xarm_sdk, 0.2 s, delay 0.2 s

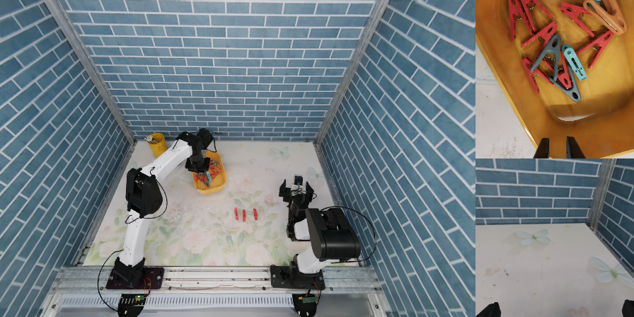R 359 -342 128, 97 -22 -13, -20 -97 11, 92. L 424 102 122, 16 2 -99, -10 -99 -4, 15. Camera -127 -67 879, 64 -1 -77, 0 -100 1
right.set_servo_cartesian([358.8, -341.5, 128.3, 140.3, -80.1, 27.5])
right.set_gripper_position(850)
left.set_servo_cartesian([424.3, 102.0, 121.6, -177.9, -8.8, -6.2])
left.set_gripper_position(135)

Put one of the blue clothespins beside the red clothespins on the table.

right.set_servo_cartesian([358.8, -341.6, 128.3, 140.4, -80.1, 27.4])
left.set_servo_cartesian([440.4, 103.2, 84.8, -178.3, -6.7, -12.1])
